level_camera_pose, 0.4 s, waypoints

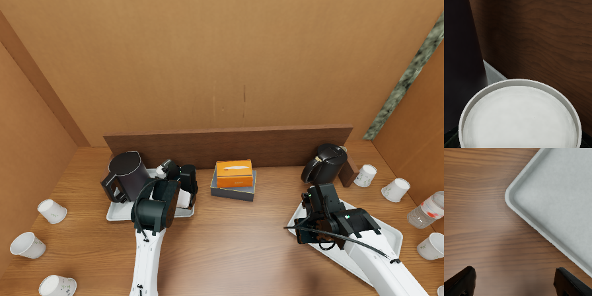R 253 667 268, 0 95 32, 100 -1 3, 54. L -278 765 572, -79 18 59, 60 1 80, 60. Camera 820, -1 73 69, 100 2 0
R563667317500595532600499503054 L430691393421518559560501580060

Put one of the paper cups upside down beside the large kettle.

L430692393422519559560501580088
